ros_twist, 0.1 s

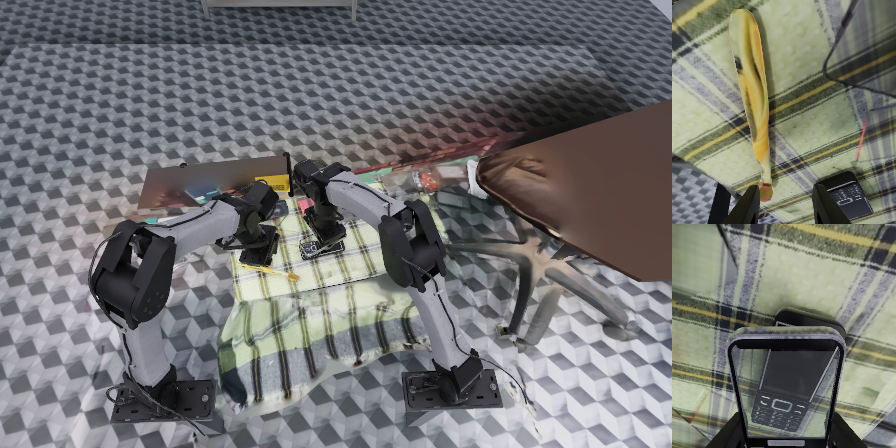R 376 -37 56, 5 5 -100, -88 -47 -6, 52. L 321 99 52, 6 -20 -98, 96 -26 12, 37. Camera -160 -34 930, 55 -4 -83, -4 -100 2

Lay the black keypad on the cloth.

right_twist: {linear: {x: 0.007, y: -0.117, z: -0.005}, angular: {x: -0.14, y: 0.04, z: 1.07}}
right_gripper: {position: 0.045}
left_twist: {linear: {x: 0.018, y: -0.050, z: -0.008}, angular: {x: 0.47, y: -0.27, z: -0.69}}
left_gripper: {position: 0.040}
